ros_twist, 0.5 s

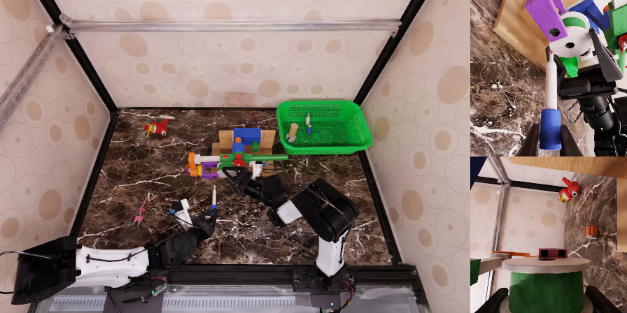R 326 14 129, 53 85 -2, 7 -7 -100, 70. L 188 60 114, 82 -51 -27, -2 -51 86, 17. Camera -89 -15 912, 53 0 -85, 0 -100 0

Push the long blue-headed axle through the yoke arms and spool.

right_twist: {linear: {x: 0.001, y: 0.001, z: 0.000}, angular: {x: 0.00, y: 0.00, z: 0.00}}
right_gripper: {position: 0.029}
left_twist: {linear: {x: 0.000, y: 0.000, z: 0.000}, angular: {x: 0.00, y: 0.00, z: 0.00}}
left_gripper: {position: 0.000}
